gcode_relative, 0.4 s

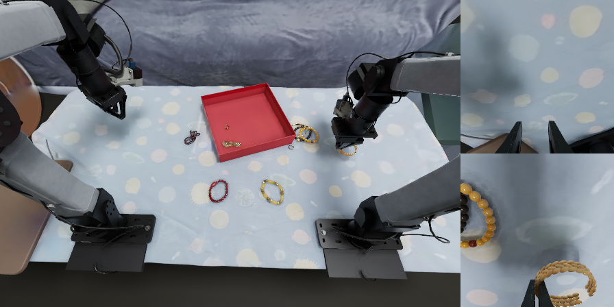R 246 -313 40, -6 0 -100, -2 -100 0, 5. L 291 338 120, -3 0 -100, -57 -82 1, 29. Camera -80 9 548, 50 1 -87, 2 -100 0

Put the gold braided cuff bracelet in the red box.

T1 G91 G1 X0.4 Y0.0 Z-0.4 A0.0 B0.3 C0.0 S0.0
T2 G91 G1 X0.0 Y0.0 Z0.0 A0.0 B0.0 C0.0 S29.9
